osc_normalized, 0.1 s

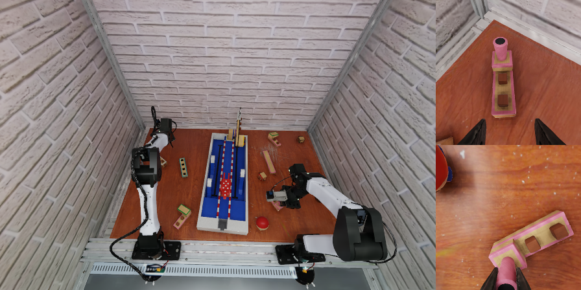R 202 -259 54, -1 23 -97, 100 1 0, 17. L 592 393 66, 57 38 -72, 56 -83 1, 51. Camera -118 50 890, 63 1 -78, 2 -100 1

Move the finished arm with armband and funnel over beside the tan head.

[-0.002, -0.001, 0.004, 0.000, 0.000, 0.000, 1.00, 0.000, 0.000, 0.000, 0.001, 0.006, 0.000, -0.13]
